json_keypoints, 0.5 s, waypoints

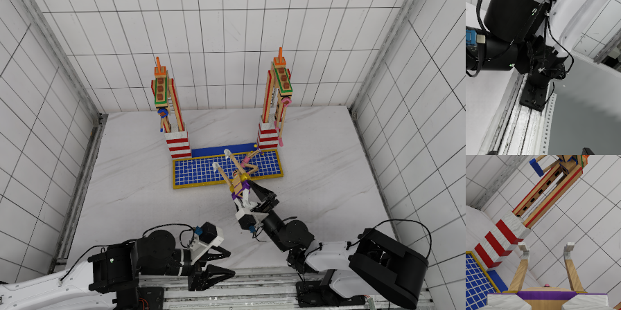R 248 -48 216, 77 61 19, 34 -64 69, 67. L 43 5 253, 0 -94 -35, -90 -15 41, 51. Camera -99 -2 933, 55 -2 -83, -4 -100 0
{"right": {"points": [155.7, -120.9, 193.2, 233.4, -19.9, 185.9, 262.5, -75.2, 246.1]}, "left": {"points": [42.9, 117.4, 295.4, 10.8, -0.3, 267.5, 74.8, 10.6, 238.5]}}

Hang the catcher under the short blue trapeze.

{"right": {"points": [150.8, -110.9, 166.0, 224.9, -15.0, 150.7, 236.7, -28.3, 192.7]}, "left": {"points": [40.9, 125.1, 306.5, -6.2, 31.3, 237.0, 70.0, 29.8, 229.5]}}
